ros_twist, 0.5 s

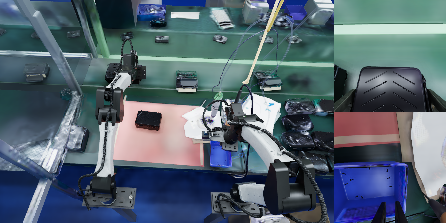R 227 -208 68, 15 11 -98, 99 -7 14, 13. L 681 241 38, 78 1 -63, 0 -100 -2, 93. Camera -164 23 891, 56 2 -83, 5 -100 1

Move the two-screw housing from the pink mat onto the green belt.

right_twist: {linear: {x: 0.005, y: 0.030, z: -0.055}, angular: {x: 0.00, y: 0.00, z: 0.00}}
right_gripper: {position: 0.012}
left_twist: {linear: {x: 0.005, y: 0.000, z: 0.064}, angular: {x: 0.00, y: -0.11, z: 0.00}}
left_gripper: {position: 0.094}
